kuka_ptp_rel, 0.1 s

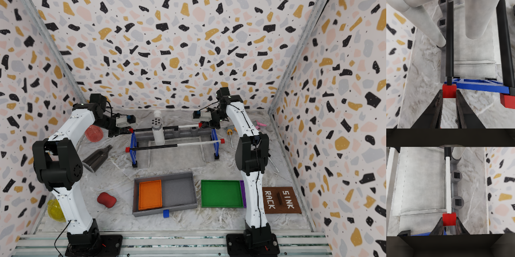R joints 9 137 132 -67 -34 -86, 506 -124 145, 17 60 -78, 95 10 28, 22. L joints 3 116 101 -56 32 85, 459 235 160, 30 -52 -80, -95 -11 -28, 22. Camera -128 -58 873, 64 -2 -77, -1 -100 1

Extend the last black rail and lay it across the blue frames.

R: PTP_REL {A1 -1.48, A2 0.74, A3 1.60, A4 -1.76, A5 -0.31, A6 -1.73}
R: GRIP(0.0)
L: PTP_REL {A1 0.27, A2 0.01, A3 0.09, A4 -0.16, A5 0.16, A6 0.32}
L: GRIP(0.4)
